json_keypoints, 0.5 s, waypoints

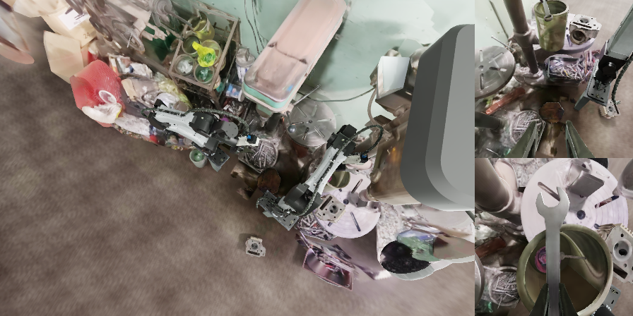R 285 -295 681, 10 -46 -89, -80 -56 20, 12. L 92 34 708, 37 -76 -54, -90 -44 0, 30. Camera -171 -114 1680, 19 17 -97, 67 -74 0
{"right": {"points": [273.0, -240.7, 787.2, 297.2, -286.5, 677.8, 271.8, -304.2, 684.2]}, "left": {"points": [48.2, 125.0, 773.0, 70.0, 23.1, 708.5, 114.9, 45.1, 708.2]}}

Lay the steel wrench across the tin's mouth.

{"right": {"points": [263.6, -260.0, 777.9, 287.5, -307.6, 669.9, 270.9, -318.4, 672.9]}, "left": {"points": [48.3, 124.9, 773.1, 70.2, 23.2, 708.4, 114.8, 45.0, 708.2]}}
